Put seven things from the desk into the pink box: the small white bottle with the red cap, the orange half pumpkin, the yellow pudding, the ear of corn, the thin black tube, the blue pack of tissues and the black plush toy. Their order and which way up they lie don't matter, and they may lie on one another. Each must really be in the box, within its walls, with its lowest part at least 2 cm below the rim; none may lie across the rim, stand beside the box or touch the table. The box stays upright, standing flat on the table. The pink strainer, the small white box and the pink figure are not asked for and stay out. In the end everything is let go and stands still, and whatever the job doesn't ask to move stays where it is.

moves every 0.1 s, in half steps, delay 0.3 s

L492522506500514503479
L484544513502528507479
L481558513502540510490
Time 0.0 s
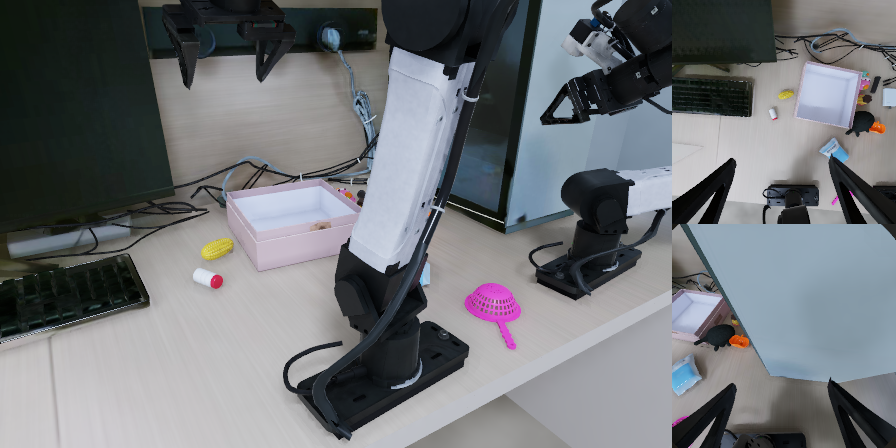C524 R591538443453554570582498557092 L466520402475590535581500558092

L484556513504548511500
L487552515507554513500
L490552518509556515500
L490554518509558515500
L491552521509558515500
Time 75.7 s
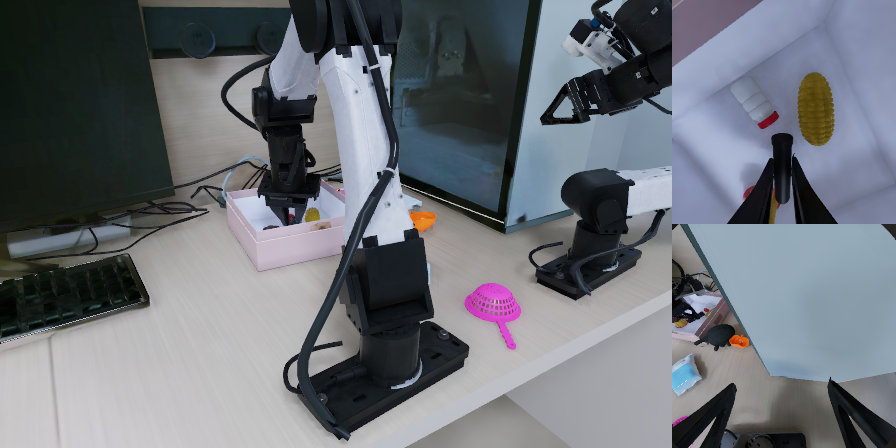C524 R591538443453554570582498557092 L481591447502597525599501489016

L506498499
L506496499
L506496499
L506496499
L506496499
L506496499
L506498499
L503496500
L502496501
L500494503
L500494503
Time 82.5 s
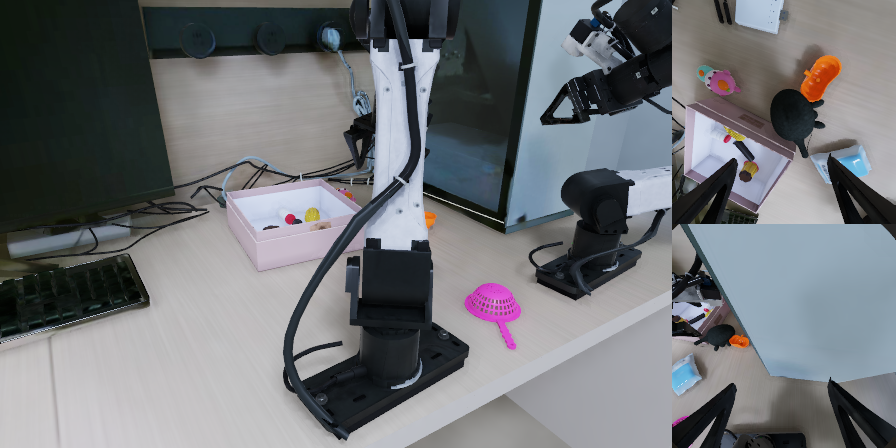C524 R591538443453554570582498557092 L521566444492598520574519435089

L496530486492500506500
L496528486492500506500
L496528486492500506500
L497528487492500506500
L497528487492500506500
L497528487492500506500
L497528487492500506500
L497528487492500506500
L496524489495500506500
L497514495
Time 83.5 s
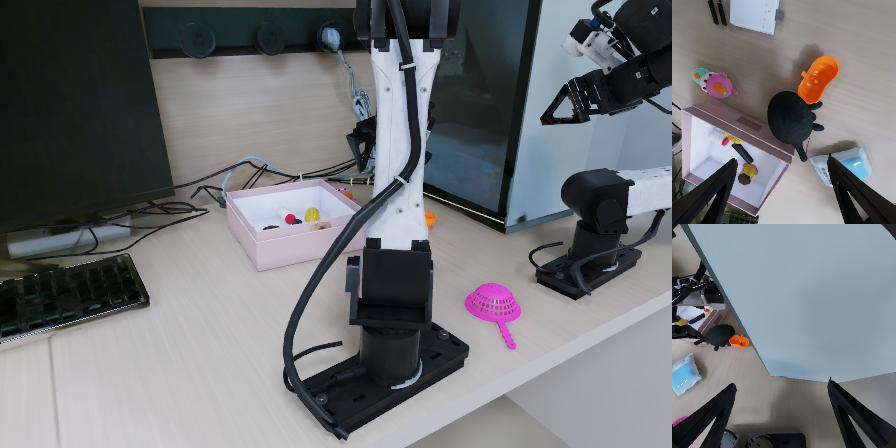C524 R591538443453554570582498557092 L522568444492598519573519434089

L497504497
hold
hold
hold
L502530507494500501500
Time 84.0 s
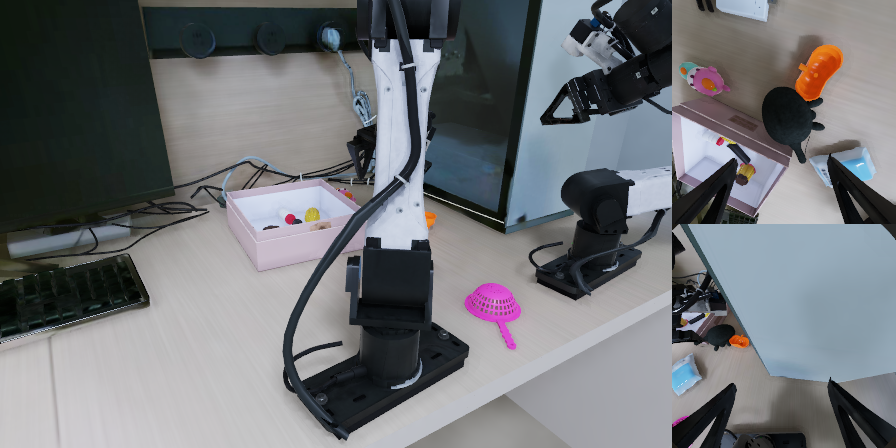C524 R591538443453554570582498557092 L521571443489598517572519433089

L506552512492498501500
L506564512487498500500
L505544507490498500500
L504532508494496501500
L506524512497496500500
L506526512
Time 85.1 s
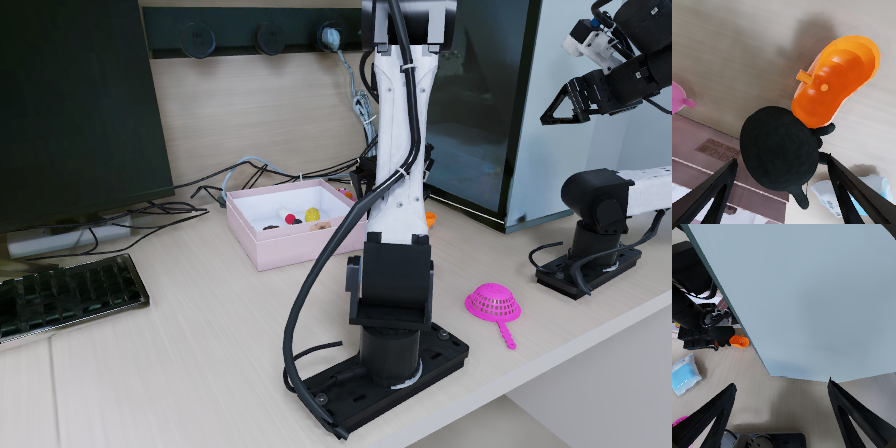C524 R591538443453554570582498557092 L522585445488599508572514432089

L505508519
L504500521
L503492518505498497500
L504488521505498497500
L505486519505498497500
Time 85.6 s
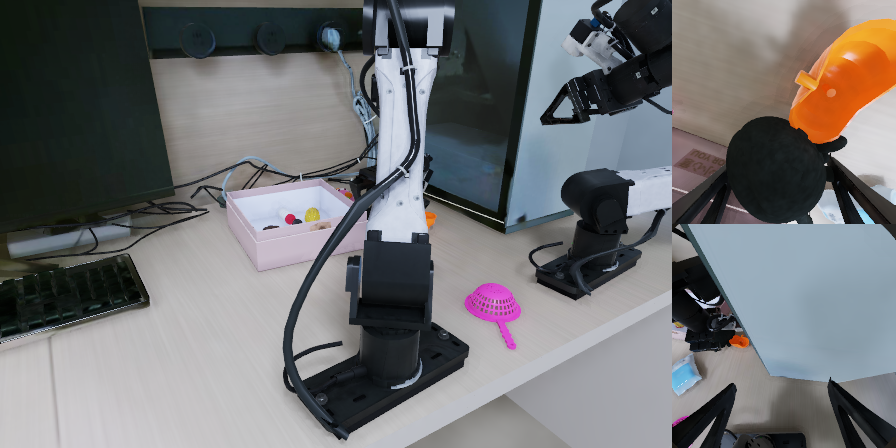C524 R591538443453554570582498557092 L522590445487599504572512432089

L505486519505498497500
L503488515505498497500
L503488515505498497500
L503488515505498497500
L503488515505498497500
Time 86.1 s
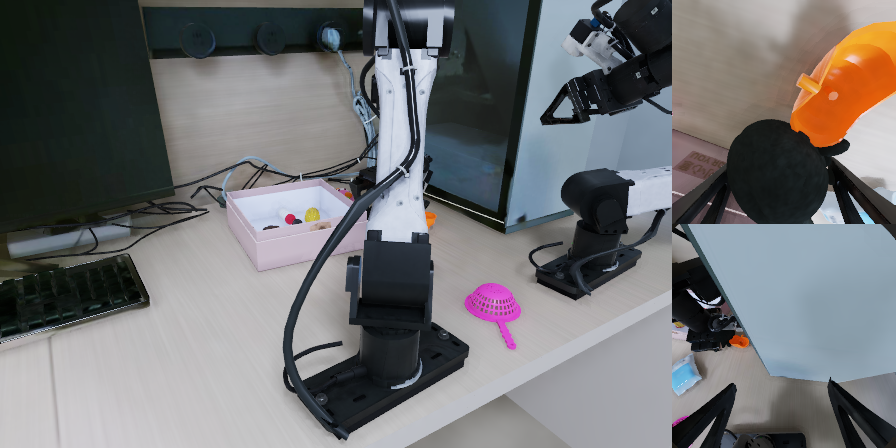C524 R591538443453554570582498557092 L522590445487599504572512432089

L503490515
L503490515
L503492513
L502492510
L504492508
L504494508
L502494507
L502494507
L502494507
L502494507
L502494507
L502494507
L503496505
hold
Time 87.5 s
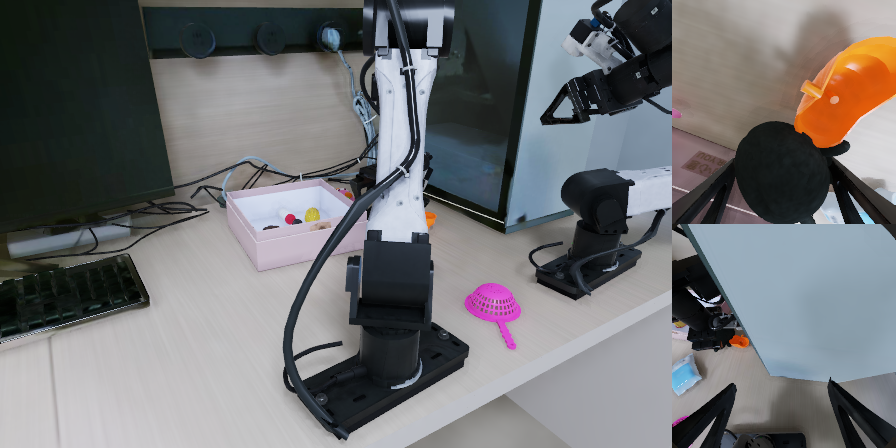C524 R591538443453554570582498557092 L522589446488599505572513432089

hold
hold
L503500500498498499460
L503500500498500499460
L501502498498500499460
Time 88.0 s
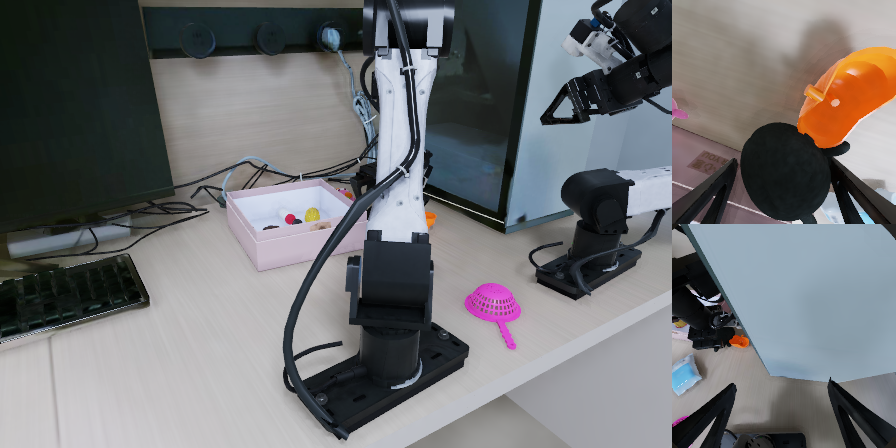C524 R591538443453554570582498557092 L522589447488599506572513432089

L501504496497500500460
L501504496497500500460
L499504494
L499504494
L499504494
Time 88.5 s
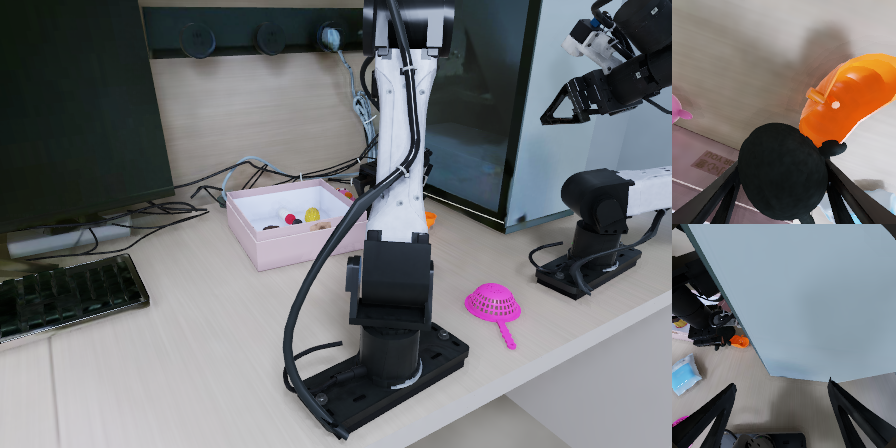C524 R591538443453554570582498557092 L523588448488599507573514433075

L499504494
L499504494
L499504494
L499504494
L499504494
L500504497
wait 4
L500470513
L500438526
L500398531504498498490
L501374527507496495490
L492366516505492494490
L480364515506490492490
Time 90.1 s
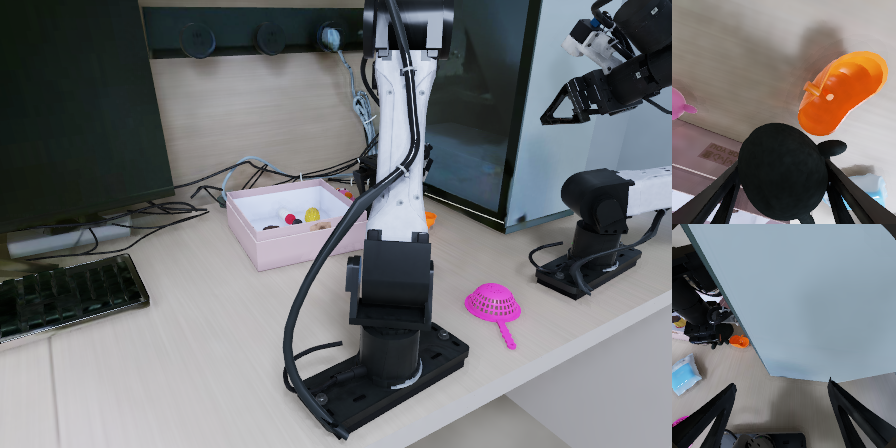C524 R591538443453554570582498557092 L523583448487599503573511432075

L452404515506488492490
L429450511505490494490
L413484502498492496490
L442494499
L443500500498502496490
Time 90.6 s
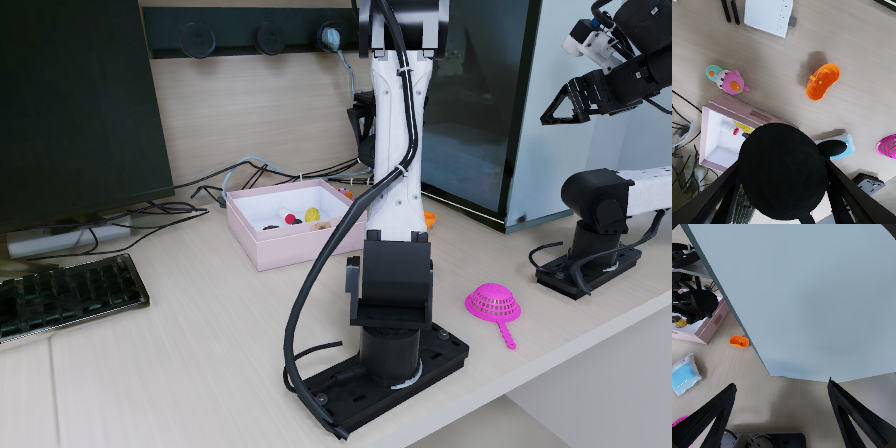C524 R591538443453554570582498557092 L519557451490599504577510437075

L437504498
L419510495499502494490
L434510492
L438514493498504496490
L435516494497504495490
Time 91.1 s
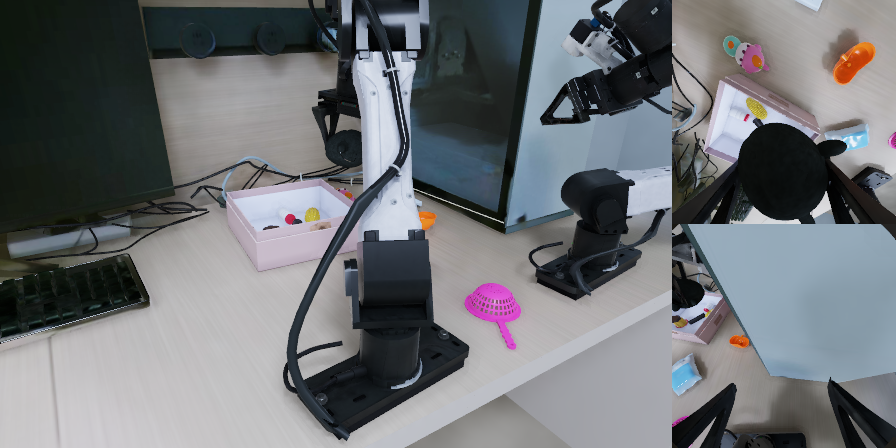C524 R591538443453554570582498557092 L504556450492600502581507442075

L419520491497502495490
L435514494
L439512499500504497490
L435514504503504497490
L421522502501500496490
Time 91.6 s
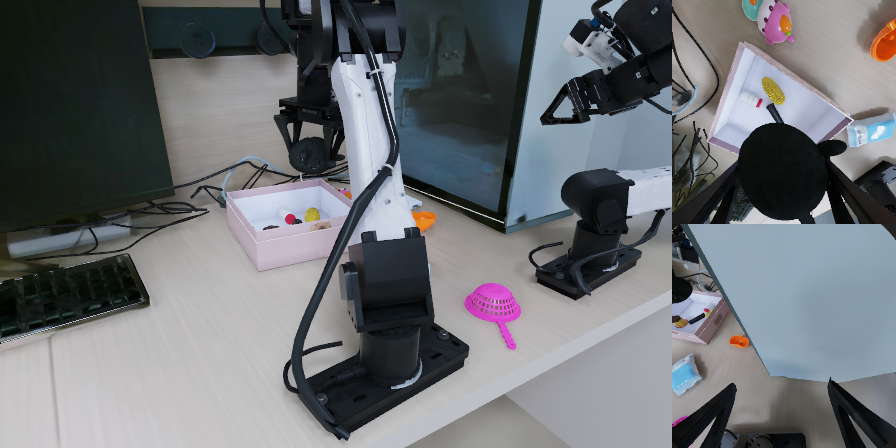C524 R591538443453554570582498557092 L489560448494600498584504445075

L436516499
L456534503501502496490
L471554507503504497490
L475570503499502494490
L483566486494500492490
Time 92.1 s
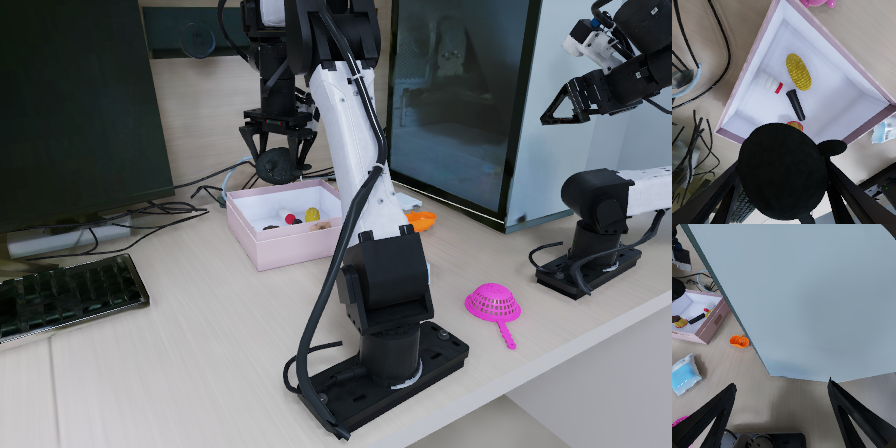C524 R591538443453554570582498557092 L475564447496600497586502448075

L489560486494502492490
L494550492497502495490
L496548492497504495490
L496548489495502496490
L497542487495502496490
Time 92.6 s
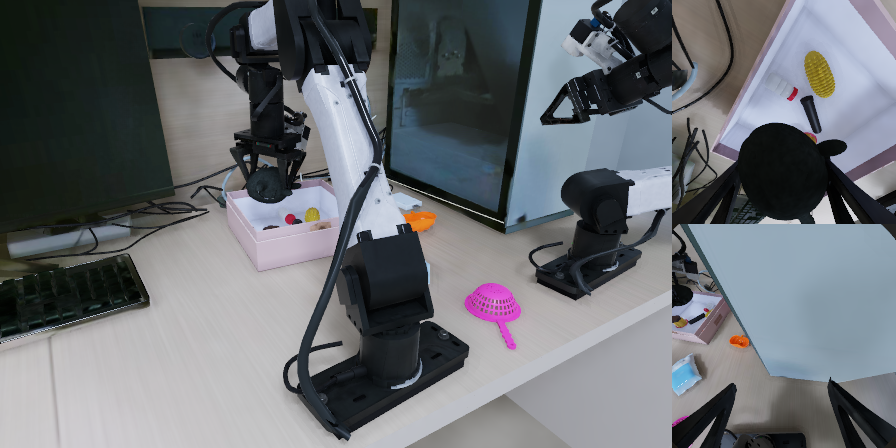C524 R591538443453554570582498557092 L471573449497600499586502449075

L496536489495502496490
L496532489
L494532488
L496532486
L496532486
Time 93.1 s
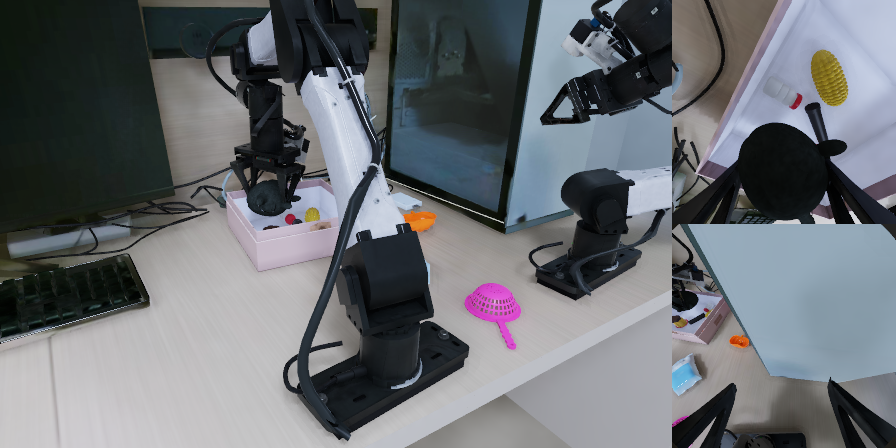C524 R591538443453554570582498557092 L470580450497600498586501449075

L497526487
L497520487
L497516487
L497514487
L499514489
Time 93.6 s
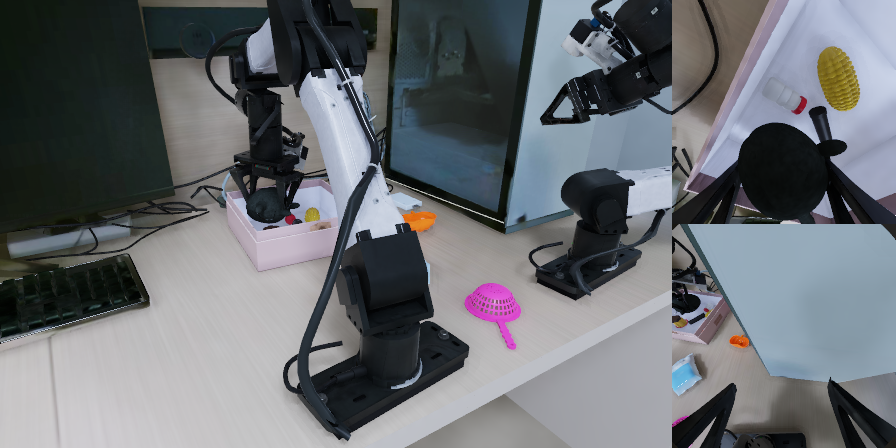C524 R591538443453554570582498557092 L470583450498600498586501450075

L499514489
L499514489
L499514489
L499514489
L498510490
L499506494
L500504497
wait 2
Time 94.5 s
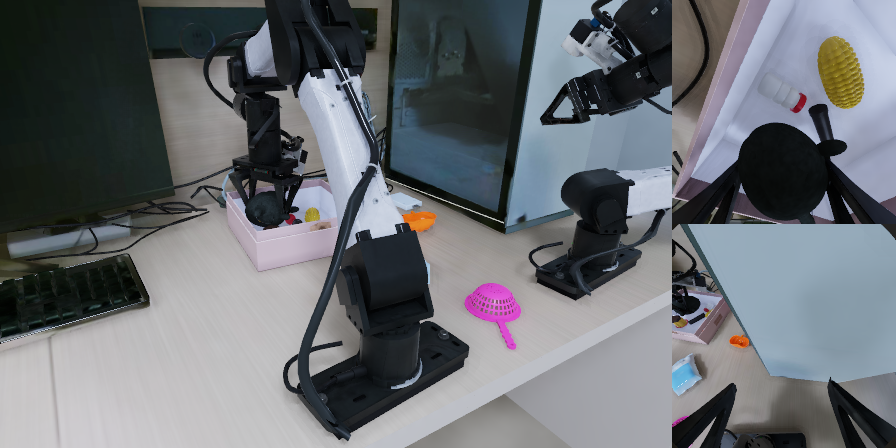C524 R591538443453554570582498557092 L470584449498600497586500449075

hold
hold
hold
hold
hold
hold
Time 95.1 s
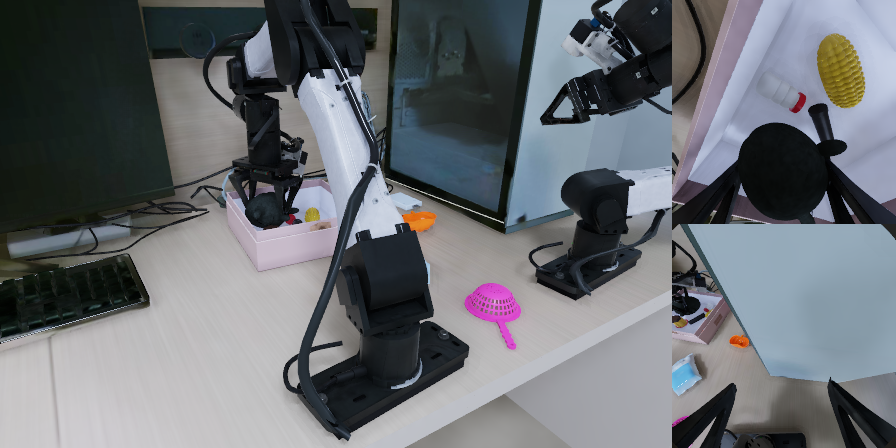C524 R591538443453554570582498557092 L470585448499600496586499449075

L500498500500500500514
L500498500500500500514
L500498500500500500512
hold
hold
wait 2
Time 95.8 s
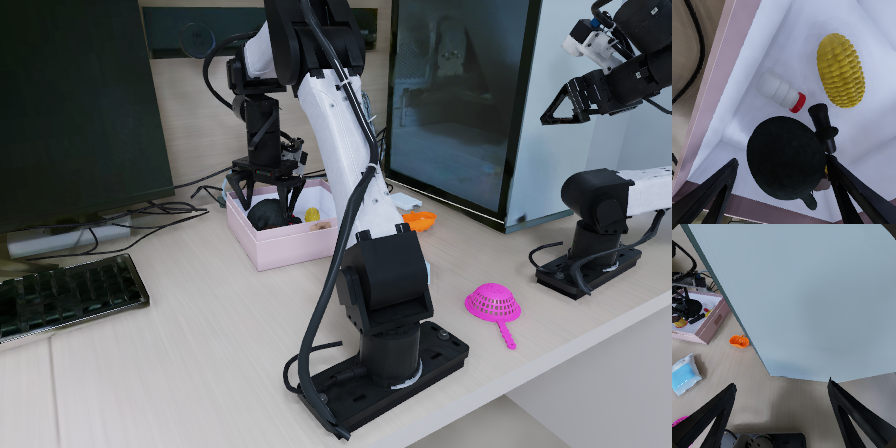C524 R591538443453554570582498557092 L470585448499600496586499449088

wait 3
L495472509
L492448519
L490408528508508499500
L491382526514516499500
L520398519515522497500
L546428519517526495500
L572444510514528496500
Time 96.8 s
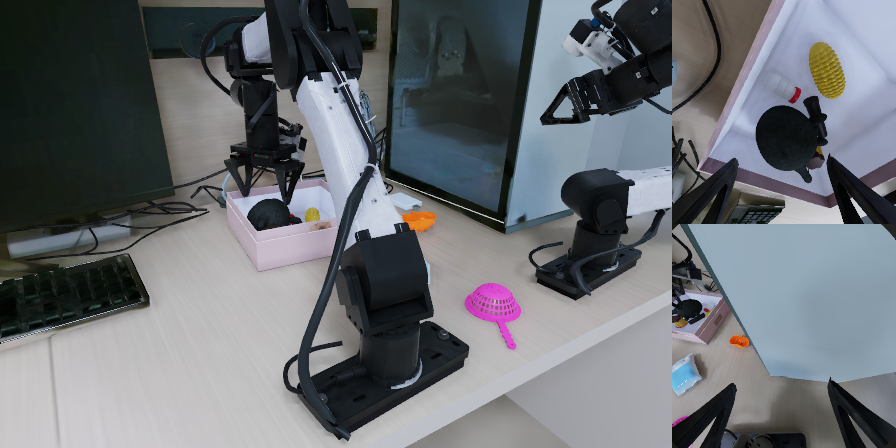C524 R591538443453554570582498557092 L470575449501600495585497447088

L589450508517528495500
L600460501517528495500
L599474498517526495500
L574482498513518497500
L575486497511518496500
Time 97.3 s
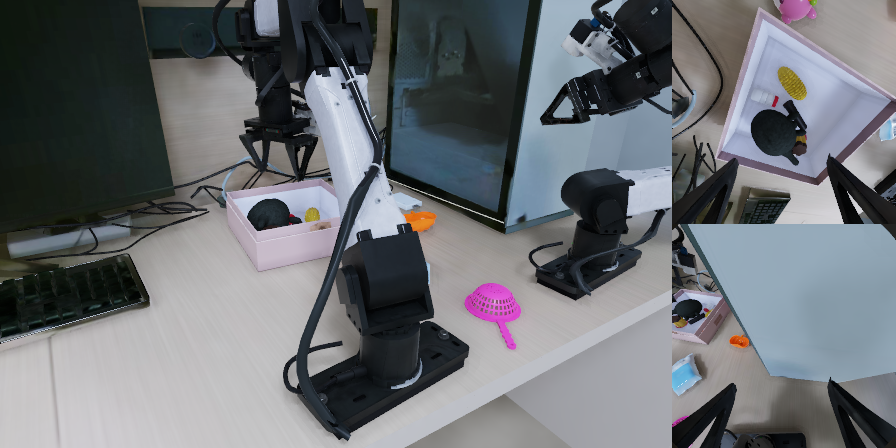C524 R591538443453554570582498557092 L479567450504600499576496435088

L579490498514518496500
L589492495514522496500
L575484497514518496500
L574486498514518496500
L580490500514520496500
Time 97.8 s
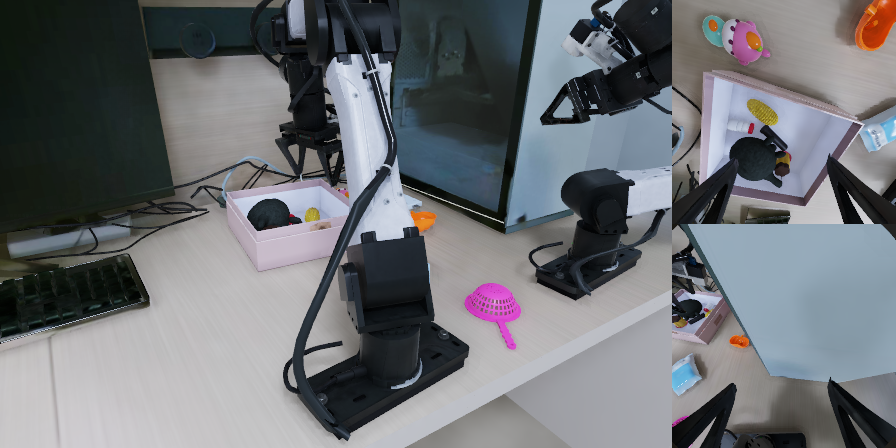C524 R591538443453554570582498557092 L494569450508600503567497426088

L589494498512522494500
L575488497512518494500
L574488498512516494500
L578490502515518494500
L584492501515518494500
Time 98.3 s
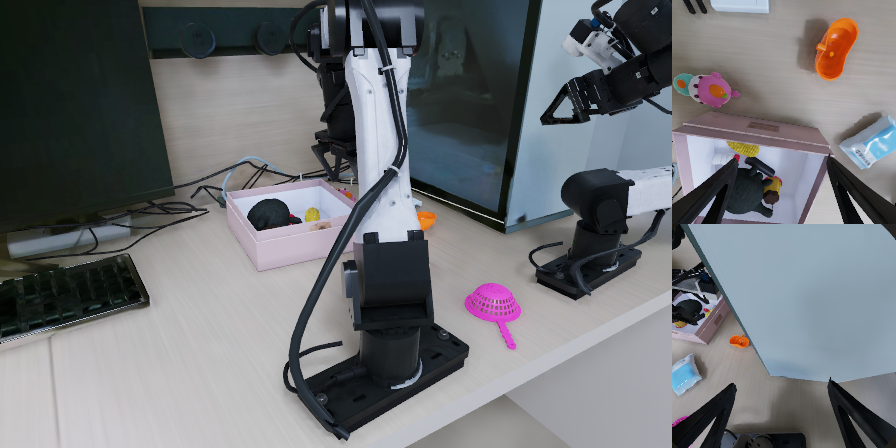C524 R591538443453554570582498557092 L510572450511599506556498417088

L575490497511516493500
L561492498509512495500
L552492503512510494500
L546494501511508496500
L542494499508506496500
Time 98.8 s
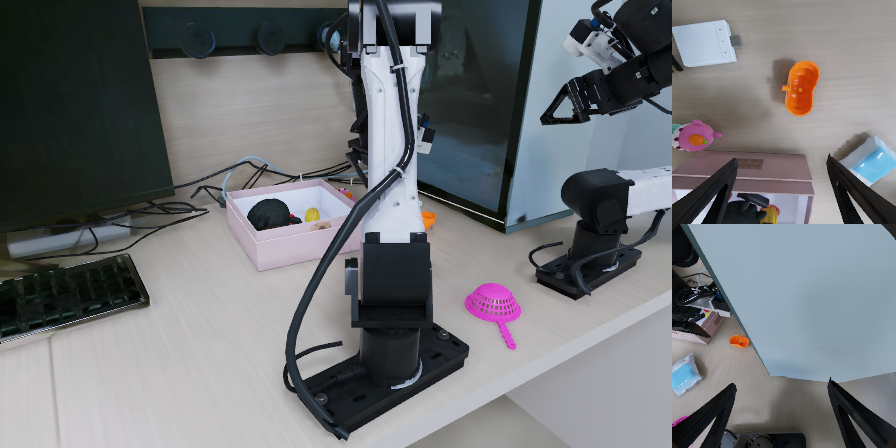C524 R591538443453554570582498557092 L523576450515598508545501411088

L537490499508506496500
L531488500508504496500
L528488500507502495500
L528488500507502495500
L528490500507502495500
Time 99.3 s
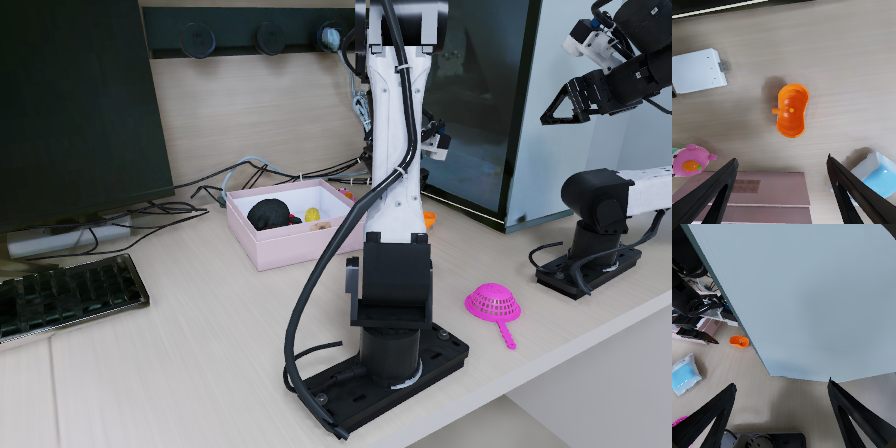C524 R591538443453554570582498557092 L530579450517598510539503408088

L530492498505502497500
L524490499
L518488500
L514488499
L513488500
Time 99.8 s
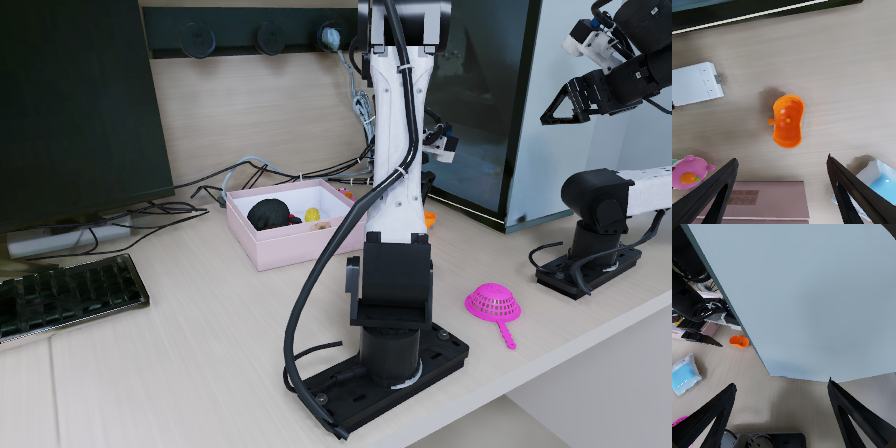C524 R591538443453554570582498557092 L533580450519598511537504407088

L513488500
L514488499
L511488499
L513488497
L511488499
L513488500
L513488500
L513486500
L513488500
L513488500
L513488500
L513488500
L513488500
L510488498
L507488498
L503486500
L502486501
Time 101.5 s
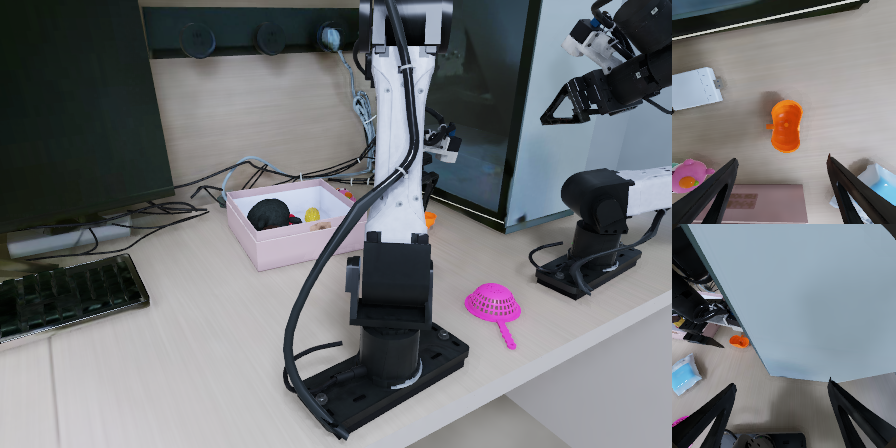C524 R591538443453554570582498557092 L535580450519597511537504407088

L502486501
L502488501
L502486501
L502490501
L502492501
L502494501
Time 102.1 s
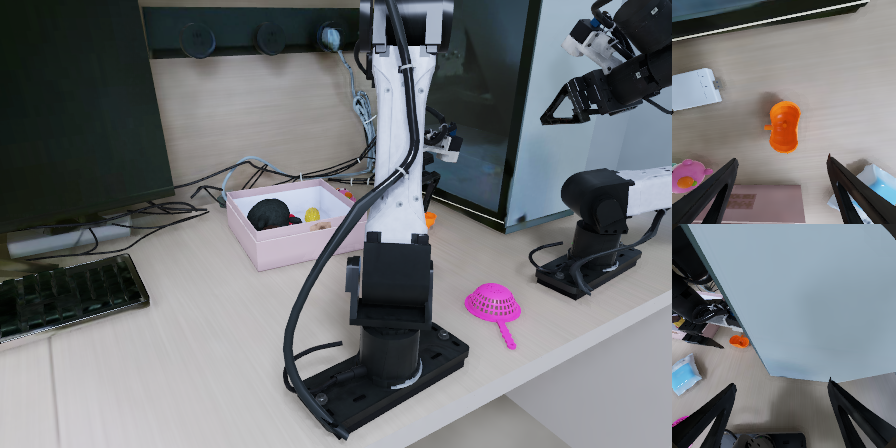C524 R591538443453554570582498557092 L535580450519597512537504407088

L502494501
L511514506500502500492
L517532511496504502492
L521544509493504502500
L514546509490502502500
L510542510493500502500
L507536513496500502500
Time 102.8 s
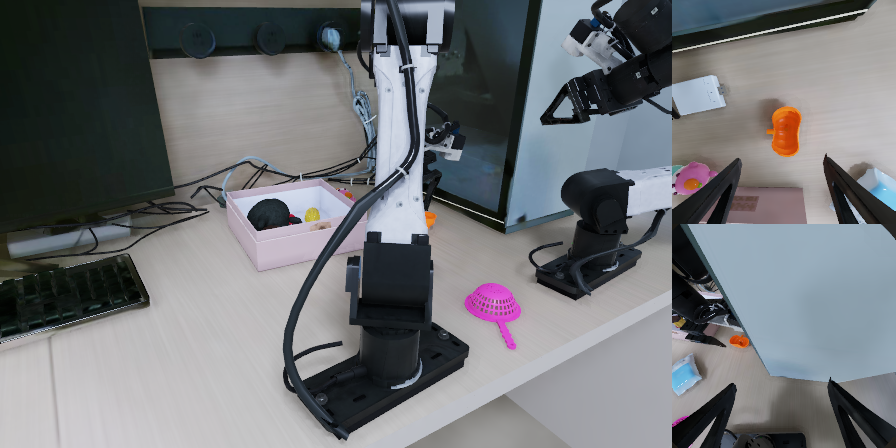C524 R591538443453554570582498557092 L537580451520597513536505407081

L509534515496502502500
L508536509493502502500
L508532512495502503500
L507526516
L508524519
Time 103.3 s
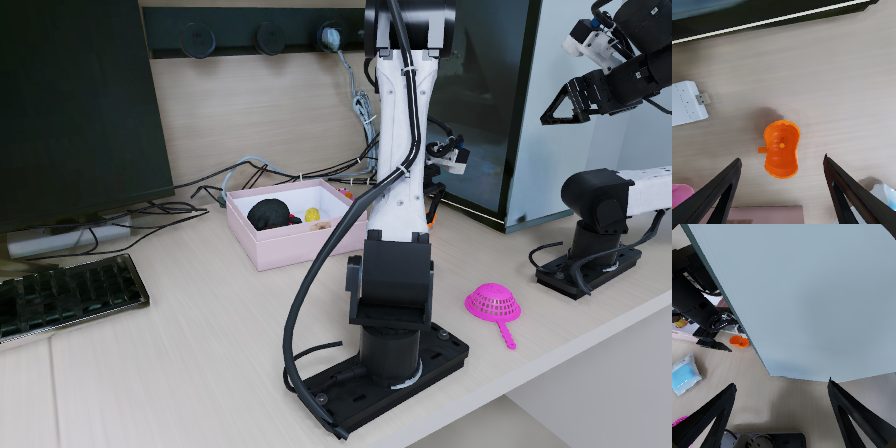C524 R591538443453554570582498557092 L539587451519598509535502406081

L506526518497500503500
L503522515
L501518514
L500512513
L500510513
